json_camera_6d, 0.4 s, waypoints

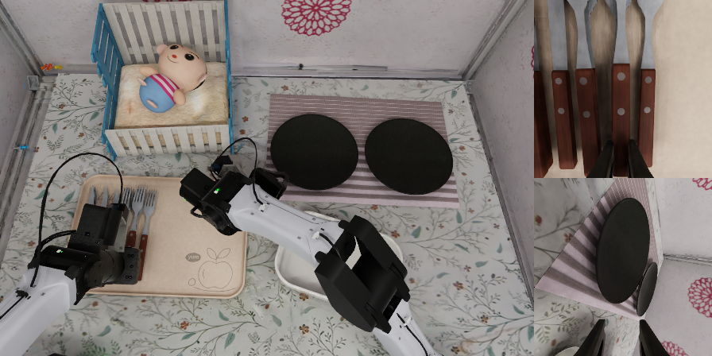R 25 9 850, 51 -33 79, 39 -73 -56, 32. L -287 174 831, -1 17 98, 100 4 0, 14. Camera 858, 3 -45 -89
{"right": {"position": [0.025, 0.009, 0.850], "rotation": [-0.763, -0.600, 0.242, 0.393, -0.728, -0.562], "gripper": 0.032}, "left": {"position": [-0.287, 0.174, 0.831], "rotation": [0.044, -0.984, 0.175, 0.999, 0.044, 0.000], "gripper": 0.014}}

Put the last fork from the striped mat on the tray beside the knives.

{"right": {"position": [0.028, 0.007, 0.844], "rotation": [-0.772, -0.572, 0.277, 0.338, -0.739, -0.583], "gripper": 0.033}, "left": {"position": [-0.289, 0.176, 0.830], "rotation": [0.040, -0.982, 0.183, 0.999, 0.042, 0.007], "gripper": 0.000}}
